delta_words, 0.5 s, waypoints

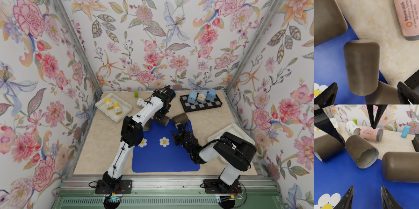R 111 812 444, -45 30 84, 88 0 47, 40. L 27 777 553, -1 97 25, 48 -21 85, 91. Camera 883, -1 77 64, 100 1 0

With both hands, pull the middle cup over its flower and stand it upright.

R right 1 down 1 tipaway 0 close 1 L left 4 down 40 tipaway 7 ccw 5 tipleft 12 open 1
